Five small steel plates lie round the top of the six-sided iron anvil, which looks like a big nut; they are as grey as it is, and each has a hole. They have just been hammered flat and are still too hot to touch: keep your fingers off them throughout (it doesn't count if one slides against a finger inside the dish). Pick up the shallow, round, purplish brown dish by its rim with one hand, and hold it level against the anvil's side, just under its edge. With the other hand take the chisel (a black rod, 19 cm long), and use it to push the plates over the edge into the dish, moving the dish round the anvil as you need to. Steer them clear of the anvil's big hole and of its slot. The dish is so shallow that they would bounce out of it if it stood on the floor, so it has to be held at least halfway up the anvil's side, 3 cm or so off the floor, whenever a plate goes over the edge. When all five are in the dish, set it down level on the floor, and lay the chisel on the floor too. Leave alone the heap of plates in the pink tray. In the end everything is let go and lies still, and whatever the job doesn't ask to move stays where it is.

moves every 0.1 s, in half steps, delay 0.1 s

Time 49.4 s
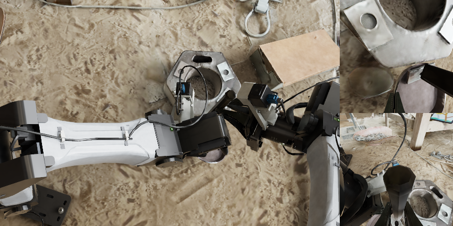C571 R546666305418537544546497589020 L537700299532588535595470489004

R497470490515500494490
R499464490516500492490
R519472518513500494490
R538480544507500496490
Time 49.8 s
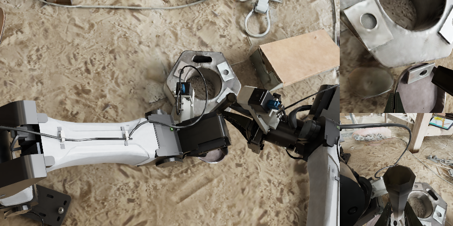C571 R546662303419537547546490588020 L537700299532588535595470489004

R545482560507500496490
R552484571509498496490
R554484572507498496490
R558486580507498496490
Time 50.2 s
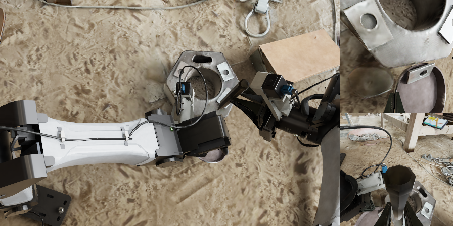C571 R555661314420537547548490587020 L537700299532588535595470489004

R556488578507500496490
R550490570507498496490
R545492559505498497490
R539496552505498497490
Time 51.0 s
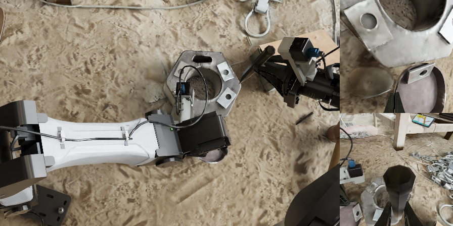C571 R565662327420537548548491587020 L537700299532588535595470489004

R504510514501498502490
R500510508499498502490
R497512503
R494516500495498503490
R493516498495498503490
R494514500
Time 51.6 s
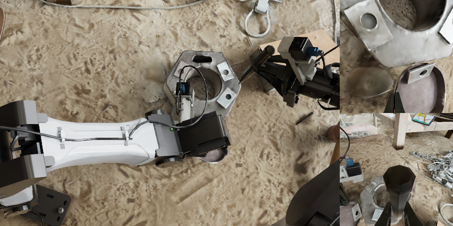C571 R565663327420538547548492587020 L537700299532588535595470489004

R496510501
R496510501
R496510501
R496510501
R496508501
R499508502
R499508502
R501508502
hold
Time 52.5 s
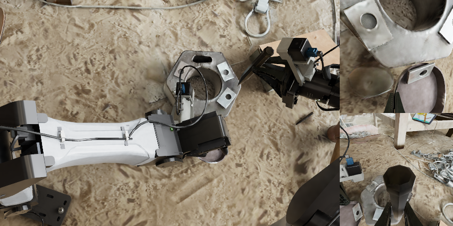C571 R565664327420538547548494587020 L537700299532588535595470489004

hold
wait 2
R498502501
R496502499
R493504498499498502490 L500498500
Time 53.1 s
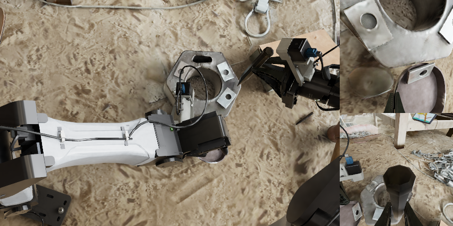C571 R565664327420538546548494588020 L537700299532588535595470489004

R491504496
R489502497499498502490
R486502495
R485500491
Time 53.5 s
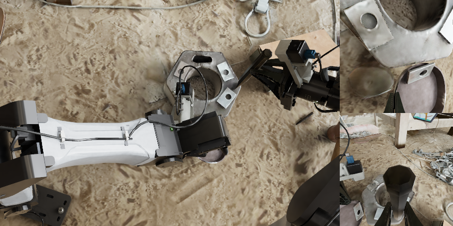C571 R564665326419537546548495588020 L537700299532588534595470489004

R483498490499496502490
R482498486
R482500486
R481500482498498499490
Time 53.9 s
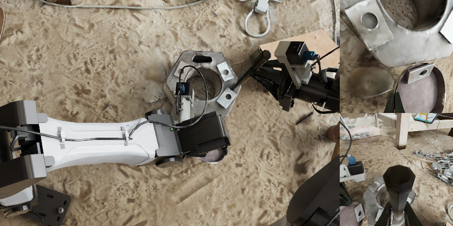C571 R564665326418535546547496588020 L537700299532588534595470489004

R480500480
R480500480495498497490
R480500480493498498490
R480500480493498496490
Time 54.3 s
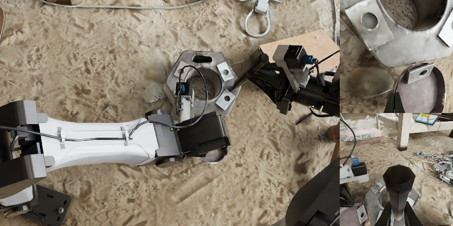C571 R562666324418534545547496588020 L537700299532588534595470489004

R480500478493498496490
R479500477493498496490
R479500477493498496490
R479500477493498496490
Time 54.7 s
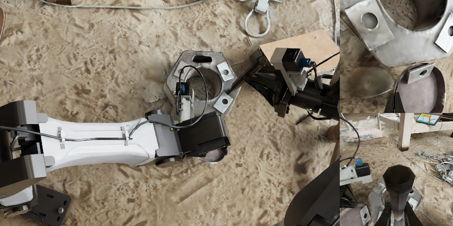C571 R561666322417534545547497588020 L537700299532588534595470489004

R480500478493498496490
R480502478493498496490
R480502478493498496490
R479502477492498494490
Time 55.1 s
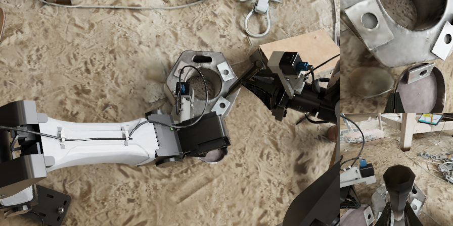C571 R559666320417534544546498589020 L537700299532588534595470489004

R479502477492498494490
R481502476492498494490
R482502478493498496490
R482502478493498496490
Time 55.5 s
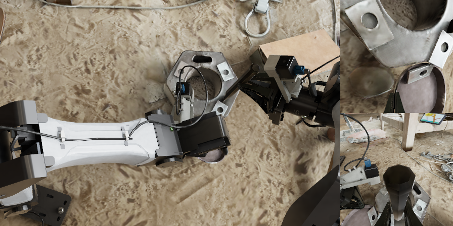C571 R557666318416534543546499589020 L537700299532588534595470489004

R481502476493498496490
R481502476492498494490
R481502476492498494490
R481502476492498494490
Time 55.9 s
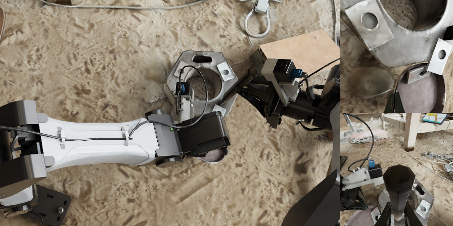C571 R556666316416534542545500589020 L537700299532588534595470489004

R481502476493498496490
R481502474493498496490
R478504473493498496490
R475504469493496496490
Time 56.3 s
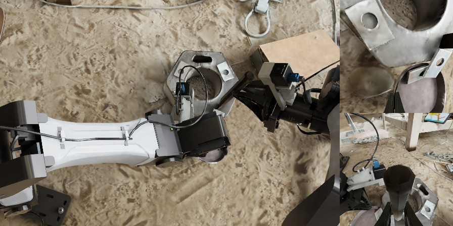C571 R554666314416534542545501589020 L537700299532588534595470489004

R475504469493496496490
R481504474494498493490
R481504476494498493490
R481506476494498493490
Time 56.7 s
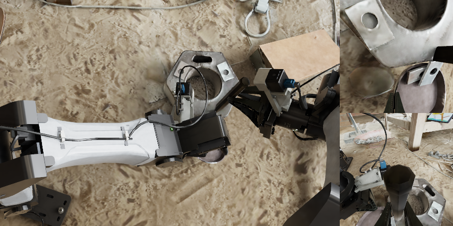C571 R551667310415534540544503590020 L537700299532588534595470489004

R482508478493496496490
R485506481493498496490
R487504483494498493490
R487502481496498493490
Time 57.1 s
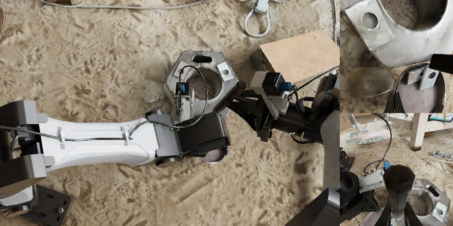C571 R550667309415534540543504590020 L537700299532588534595470489004

R489502482496498493490
R492502486496498493490
R493502487497498495490
R493502489497498495490
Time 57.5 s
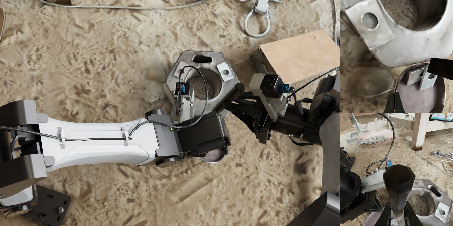C571 R550667308415534539543504590020 L537700299532588534595470489004

R493500489498498494490
R493500489498498494490
R494500491498498494490
R497500495
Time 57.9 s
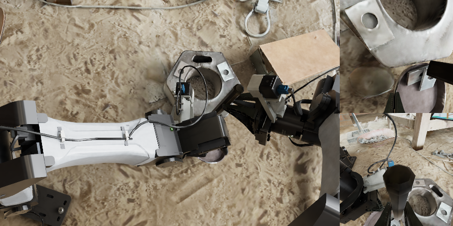C571 R549667307415536538542504591020 L537700299532588534595470489004

hold
hold
hold
hold
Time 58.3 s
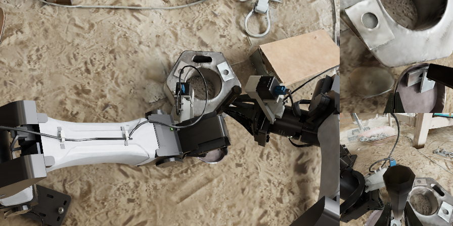C571 R549667307415537538542504591020 L537700299532588534595470489004

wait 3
R499488496504502499490
R496480493507502496490
R493466487515502494490 L498500494
R491458488519502493490 L496502491
